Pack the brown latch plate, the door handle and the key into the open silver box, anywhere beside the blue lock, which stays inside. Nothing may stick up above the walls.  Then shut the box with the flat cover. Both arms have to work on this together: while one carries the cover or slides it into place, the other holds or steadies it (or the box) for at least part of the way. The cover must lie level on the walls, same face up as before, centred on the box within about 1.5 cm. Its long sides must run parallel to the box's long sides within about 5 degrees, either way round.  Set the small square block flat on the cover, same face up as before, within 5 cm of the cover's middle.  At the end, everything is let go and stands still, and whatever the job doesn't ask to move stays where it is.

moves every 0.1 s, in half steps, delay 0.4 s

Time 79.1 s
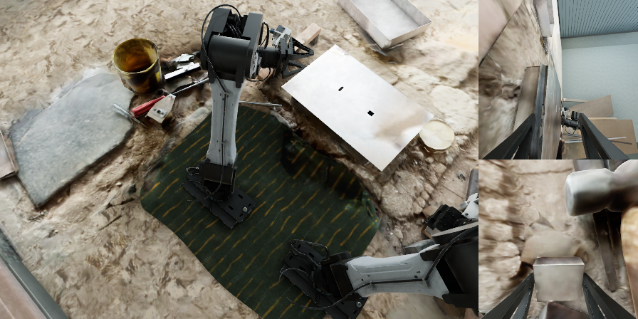C568 R634676275516597518573500432064 L550650394600509500509401492064

R498470501 L470460487477484502500
R498440501 L482482493478490501500
R501416502 L494502492480496500500
R502388506 L497508492483498500500
R511368512504500489490 L497506492484500499500
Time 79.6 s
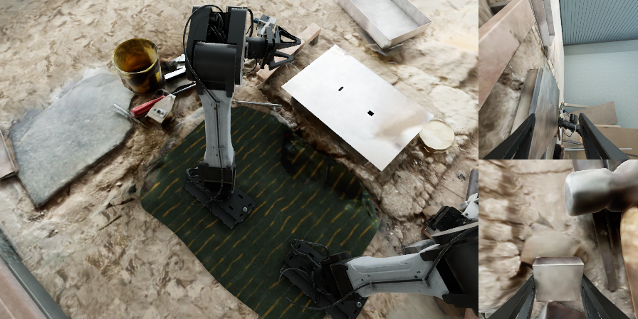C568 R634676275516597518573500432060 L540639395599513510514401494064

R515364514505500484490 L497504492486500498500
R511390512505502486490 L497502492489500498500
R501408512503502490490 L496500495493500498500
R497420512502502493490 L498498497
R500418513503500490490 L499496498
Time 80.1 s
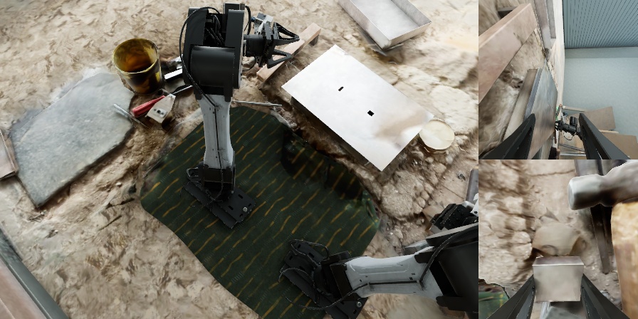C568 R632665274512598516573503432060 L539640395598515511515401500064

R507416512505502486490 L500494497
R511416512505502484490 L500494497
R511420512505502484490 L500494497
R510426513505502484490 L502494499
R510428513505502484490 L500492500
